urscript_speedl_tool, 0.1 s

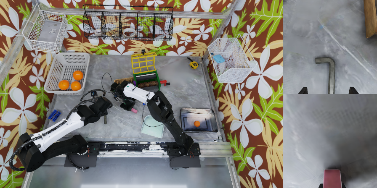R -52 962 426, 14 99 -7, 51 -1 86, 16. L -235 856 383, -11 79 60, 98 0 19, 45. Camera 981, 2 87 49, 100 -2 0

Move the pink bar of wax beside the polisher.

speedl(in_tool([0.023, 0.010, -0.013, -0.06, 0.12, 0.02]), a=5) # right
rq_move(218) # right
speedl(in_tool([0.000, 0.000, 0.000, 0.00, 0.00, 0.00]), a=5) # left
rq_move(128) # left
